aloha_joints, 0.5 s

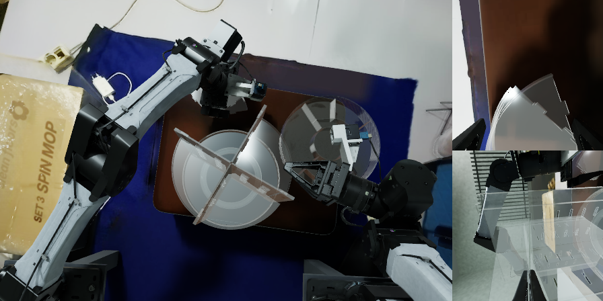R joints 1 79 12 41 -67 69, 248 -152 234, 34 93 -16, -9 -13 -99, 3. L joints -33 163 137 -54 14 65, 449 -31 24, 1 -30 -95, -98 16 -6, 93. Camera 174 -38 835, 16 1 -99, 5 -100 0
[-0.575, 2.850, 2.398, -0.940, 0.252, 1.143, 0.99, 0.011, 1.370, 0.217, 0.714, -1.174, 1.198, 0.04]

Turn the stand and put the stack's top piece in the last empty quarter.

[-0.575, 2.850, 2.383, -0.942, 0.250, 1.139, 1.00, 0.025, 1.395, 0.212, 0.765, -1.163, 1.226, 0.00]
